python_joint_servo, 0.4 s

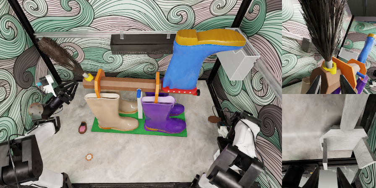R joints -39 81 61 -76 7 -37, 149 -447 113, -15 -3 -99, -3 -100 3, 31. L joints 13 87 43 78 54 -50, 389 258 354, 66 -67 34, -75 -56 35, 33. Camera -127 -56 888, 64 1 -77, 0 -100 -1
right.servo_j([-0.674, 1.412, 1.072, -1.331, 0.126, -0.639])
right.gripper.move(0.031)
left.servo_j([0.221, 1.521, 0.758, 1.356, 0.947, -0.877])
left.gripper.move(0.033)

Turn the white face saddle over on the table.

right.servo_j([-0.689, 1.419, 1.064, -1.374, 0.127, -0.652])
right.gripper.move(0.030)
left.gripper.move(0.034)
